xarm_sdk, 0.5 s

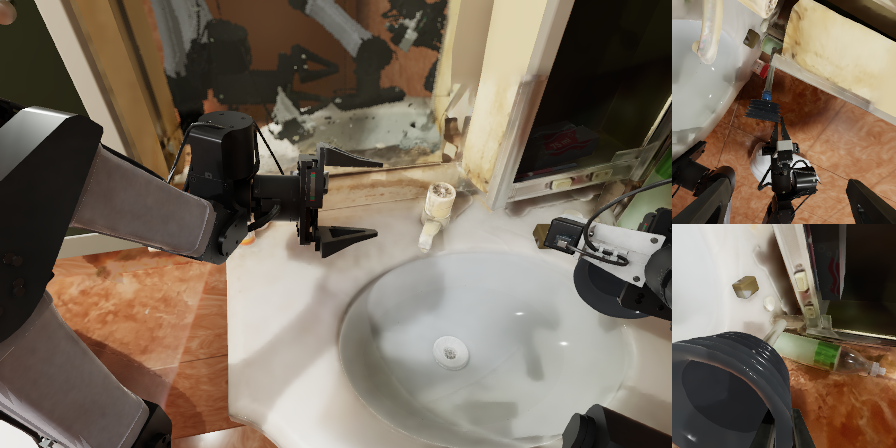R 220 -319 178, 79 -32 -53, 50 -18 85, 11. L 289 -10 173, 11 -99 -11, 52 -4 85, 85. Camera -84 22 543, 67 2 -74, 2 -100 0
right.set_servo_cartesian([219.6, -319.4, 178.5, 122.1, 1.1, 68.7])
right.set_gripper_position(98)
left.set_servo_cartesian([289.4, -10.2, 173.3, 97.3, 30.6, 10.2])
left.set_gripper_position(782)

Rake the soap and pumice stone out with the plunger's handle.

right.set_servo_cartesian([217.5, -315.1, 182.6, 121.9, -0.4, 68.9])
right.set_gripper_position(0)
left.set_servo_cartesian([289.4, -10.2, 173.5, 97.4, 30.6, 10.2])
left.set_gripper_position(789)
